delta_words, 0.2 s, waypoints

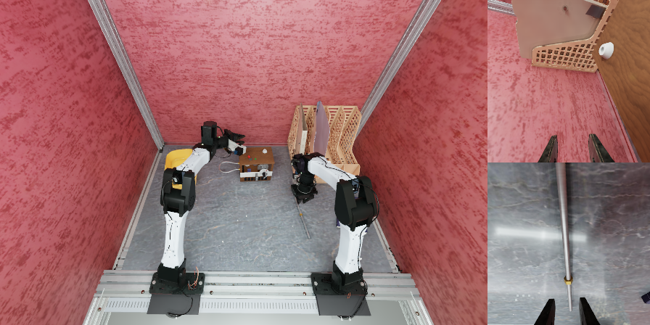R 276 826 440, 3 97 -22, 99 0 14, 22. L 1 675 700, 86 24 45, -11 95 -30, 30. Camera 891, 1 77 63, 100 -1 0

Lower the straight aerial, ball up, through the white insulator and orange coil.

R left 1 down 5 away 4 tipaway 1 ccw 1 L close 1
